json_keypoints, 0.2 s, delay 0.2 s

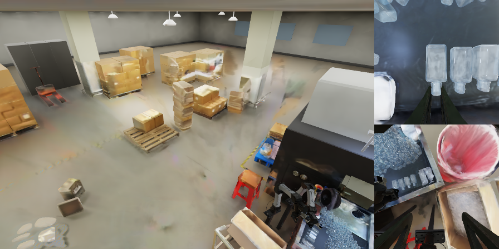R 280 -241 309, 47 -2 -88, -1 -100 1, 92. L 326 42 28, 36 10 -93, 26 -97 0, 17. Camera 671 -1676 2077, -76 36 -54, 43 90 0
{"right": {"points": [223.4, -238.5, 414.7, 280.2, -184.5, 308.0, 279.0, -296.7, 309.5]}, "left": {"points": [281.9, 29.6, 138.9, 330.4, 23.8, 27.7, 320.8, 59.7, 27.8]}}

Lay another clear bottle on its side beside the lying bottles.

{"right": {"points": [223.4, -238.5, 414.8, 280.1, -184.5, 308.0, 279.1, -296.7, 309.6]}, "left": {"points": [282.3, 30.8, 131.8, 326.1, 26.7, 18.9, 317.5, 58.7, 19.3]}}
